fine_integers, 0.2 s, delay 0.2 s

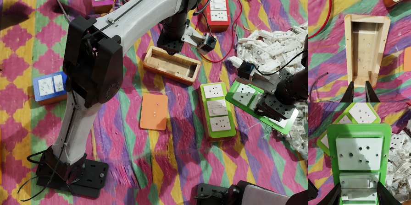R 256 -246 145, 5 13 -99, 92 -39 -1, 56. L 398 14 101, 3 -2 -100, -99 14 -3, 20. Camera 12 -6 704, 32 6 -94, 19 -98 0
25635,-24611,14486,-25510,-16796,-1758,5626,39801,1366,10067,-20533,23663,-472,1974

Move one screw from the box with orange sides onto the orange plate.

25412,-24495,14674,-25439,-16756,-1824,4920,39082,1655,9582,-20405,23830,153,1949
